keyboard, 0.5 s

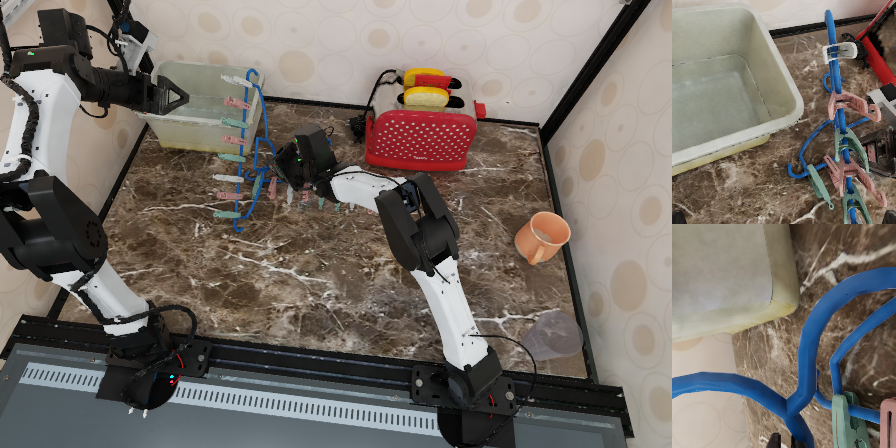R -139 759 623, -72 47 50, 42 88 -22, 6. L -316 547 620, 52 63 58, 84 -25 -49, 88. Camera 837, 2 86 51, 100 -3 0

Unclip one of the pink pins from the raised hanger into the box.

R> f1 s2 x6 L> x1
